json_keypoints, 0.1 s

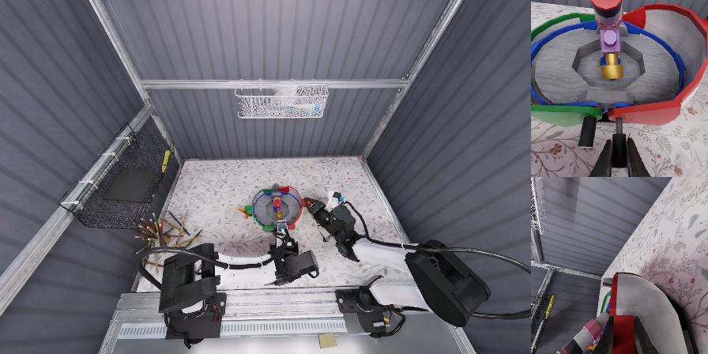R 345 -128 141, 87 45 -20, 1 -42 -91, 16. L 215 -15 94, 87 -6 -50, 0 -99 11, 11. Camera -59 56 792, 64 -1 -77, -2 -100 -1
{"right": {"points": [240.6, -181.4, 164.9, 345.0, -120.0, 156.8, 345.2, -135.1, 124.5]}, "left": {"points": [110.6, -7.9, 154.0, 214.5, -30.2, 96.0, 214.6, 1.0, 92.7]}}

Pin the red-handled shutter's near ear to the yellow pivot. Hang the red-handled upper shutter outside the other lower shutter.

{"right": {"points": [240.6, -181.4, 165.0, 345.0, -123.4, 149.7, 345.1, -131.8, 131.6]}, "left": {"points": [121.0, -7.7, 154.9, 226.7, -23.1, 99.4, 226.4, -3.3, 96.8]}}
